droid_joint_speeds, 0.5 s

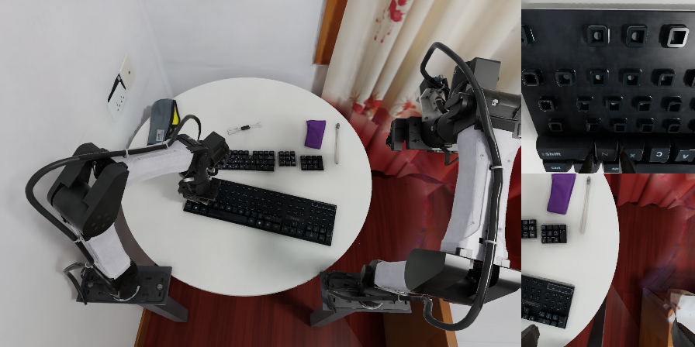R joints -13 78 98 -85 -6 -12, 272 -354 310, 45 2 -90, 1 -100 -2, 92. L joints -35 102 62 -52 1 -24, 241 140 37, -2 1 -100, -19 -98 -1, 16. Camera -149 -24 869, 51 0 -86, 3 -100 2

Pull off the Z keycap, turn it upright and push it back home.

[0.00, 0.00, 0.00, 0.00, 0.00, 0.00, 0.00, 0.00, 0.01, -0.01, 0.02, 0.00, 0.00, 0.82]
